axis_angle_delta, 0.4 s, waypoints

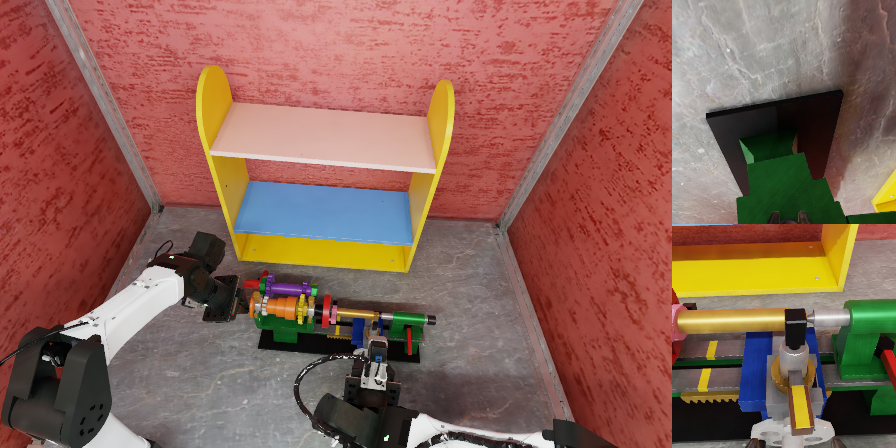R 217 -119 148, 92 -8 -38, -8 -100 1, 34. L 328 179 116, 17 -39 -90, 98 -5 20, 9. Camera -60 -33 882, 66 0 -75, 4 -100 3

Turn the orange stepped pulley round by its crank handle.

right position: -0.1 -0.1 0.0; rotation: -0.83 0.55 0.00 0.3; gripper: 3.4
left position: 2.1 -0.3 -0.1; rotation: -0.39 -0.82 -0.41 3.9; gripper: 0.0
